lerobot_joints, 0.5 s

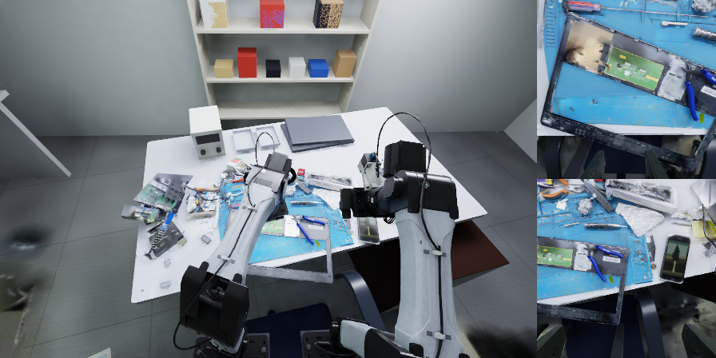R joints -12 77 98 -84 -6 -11, 274 -192 299, 46 1 -89, 0 -100 -1, 92. L joints -21 92 90 -75 -6 -33, 314 46 188, 23 2 -97, 21 -98 3, 33. Camera -42 64 806, 63 -4 -78, -4 -100 2
{"right_j1.pos": -12.1, "right_j2.pos": 76.6, "right_j3.pos": 97.7, "right_j4.pos": -83.9, "right_j5.pos": -6.1, "right_j6.pos": -10.5, "right_grip.pos": 100, "left_j1.pos": -20.7, "left_j2.pos": 92.5, "left_j3.pos": 89.5, "left_j4.pos": -74.9, "left_j5.pos": -5.7, "left_j6.pos": -33.2, "left_grip.pos": 36}

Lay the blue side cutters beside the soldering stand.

{"right_j1.pos": -12.1, "right_j2.pos": 76.6, "right_j3.pos": 97.7, "right_j4.pos": -83.9, "right_j5.pos": -6.1, "right_j6.pos": -10.5, "right_grip.pos": 100, "left_j1.pos": -28.6, "left_j2.pos": 106.3, "left_j3.pos": 95.4, "left_j4.pos": -73.0, "left_j5.pos": -4.3, "left_j6.pos": -50.0, "left_grip.pos": 35}
